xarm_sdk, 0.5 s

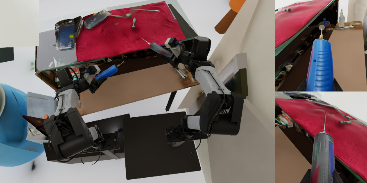R 356 -148 285, 64 72 -28, 77 -59 24, 31. L 298 169 217, 56 -77 -32, -83 -51 -22, 37. Camera -165 25 889, 46 -3 -88, -11 -99 -2
right.set_servo_cartesian([356.3, -148.1, 284.9, 139.6, -68.4, 90.7])
right.set_gripper_position(277)
left.set_servo_cartesian([297.9, 168.6, 217.2, -145.5, -67.4, -90.7])
left.set_gripper_position(329)

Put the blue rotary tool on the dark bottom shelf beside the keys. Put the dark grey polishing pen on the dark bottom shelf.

right.set_servo_cartesian([330.1, -132.6, 249.3, 132.5, -70.6, 112.2])
right.set_gripper_position(0)
left.set_servo_cartesian([306.1, 177.0, 166.8, -138.6, -69.8, -101.0])
left.set_gripper_position(0)
